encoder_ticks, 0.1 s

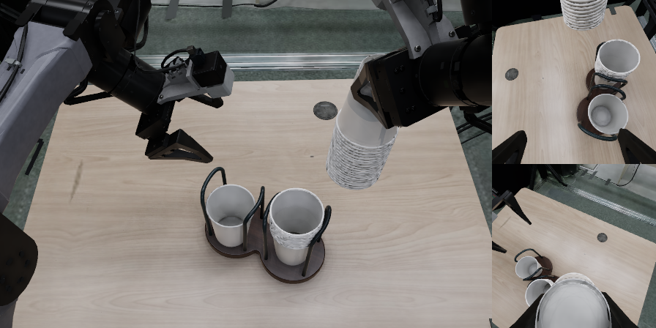R joints 23 90 110 -64 -5 -4, 366 -137 343, 61 36 -70, 49 -87 -2, 51. L joints -16 126 131 -81 45 77, 408 65 214, -5 -72 -70, -99 13 -7, 91. Camera 5 -3 718, 56 3 -83, 1 -100 -3
2308,3070,3295,1317,1992,2000,51,1860,3480,3538,1126,2561,2925,91

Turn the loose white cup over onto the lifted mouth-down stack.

2311,3068,3295,1306,2000,1990,47,1827,3529,3576,998,2449,3149,92
